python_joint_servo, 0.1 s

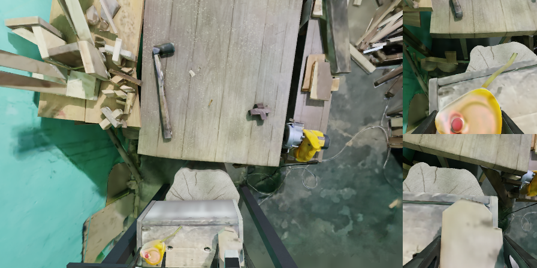R joints 74 84 40 -39 32 66, 148 -92 39, 53 -2 -85, 9 -99 8, 66. L joints -80 66 27 -36 -39 -64, 137 127 56, 65 -10 -75, -18 -98 -2, 65. Camera 492 -31 500, -5 4 -100, 0 -100 -4
right.servo_j([1.296, 1.458, 0.698, -0.675, 0.551, 1.149])
right.gripper.move(0.066)
left.servo_j([-1.398, 1.150, 0.477, -0.632, -0.673, -1.110])
left.gripper.move(0.065)

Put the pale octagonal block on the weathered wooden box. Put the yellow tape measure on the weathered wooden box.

right.servo_j([1.415, 1.454, 0.746, -0.735, 0.624, 1.354])
right.gripper.move(0.025)
left.servo_j([-1.423, 1.190, 0.383, -0.537, -0.741, -1.217])
left.gripper.move(0.025)
